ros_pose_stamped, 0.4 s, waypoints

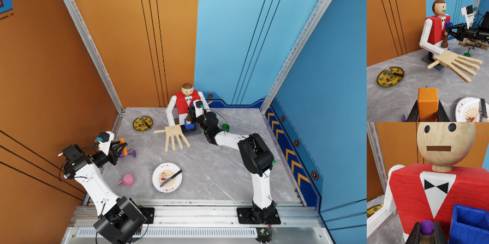R 528 19 238, 83 55 3, 55 -83 0, 17. L 249 341 287, 80 -55 -24, -56 -83 0, 18. Camera -123 55 885, 64 1 -77, 0 -100 -1
right_pose: {position: {x: 0.5284, y: 0.0191, z: 0.2383}, orientation: {x: -0.666, y: -0.202, z: -0.688, w: 0.205}}
right_gripper: {position: 0.0171}
left_pose: {position: {x: 0.2486, y: 0.3413, z: 0.2868}, orientation: {x: 0.754, y: -0.233, z: 0.587, w: 0.182}}
left_gripper: {position: 0.0181}

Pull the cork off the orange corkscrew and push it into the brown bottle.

right_pose: {position: {x: 0.5288, y: 0.0191, z: 0.2275}, orientation: {x: -0.668, y: -0.202, z: -0.687, w: 0.204}}
right_gripper: {position: 0.0002}
left_pose: {position: {x: 0.2483, y: 0.3406, z: 0.2871}, orientation: {x: 0.756, y: -0.236, z: 0.583, w: 0.182}}
left_gripper: {position: 0.0000}
